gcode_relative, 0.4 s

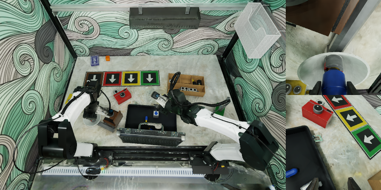R 278 -38 136, 56 58 -59, 82 -50 28, 37. L 210 335 86, -2 26 -97, -100 2 3, 32. Camera -136 26 888, 52 2 -85, 1 -100 -2

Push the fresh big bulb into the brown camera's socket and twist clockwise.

T1 G91 G1 X0.0 Y0.0 Z0.0 A0.0 B0.0 C0.0 S37.5
T2 G91 G1 X-0.3 Y0.0 Z-2.5 A0.0 B-0.3 C-0.4 S51.5
